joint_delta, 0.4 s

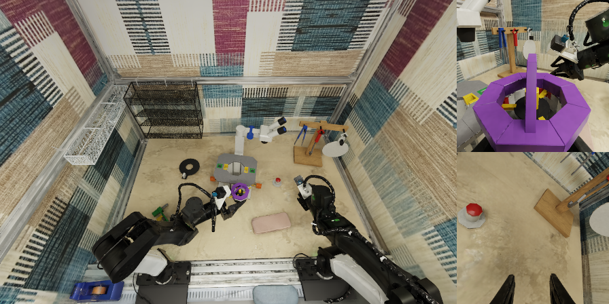R joints 13 47 17 0 18 -29, 288 -290 129, 86 -12 -50, 22 -80 55, 34. L joints -42 81 15 67 23 1, 228 16 189, 43 -90 0, -90 -43 0, 56. Camera -112 56 884, 63 -1 -77, -3 -100 -1

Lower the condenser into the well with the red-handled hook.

R397630548694381575501 L500500500500500500494
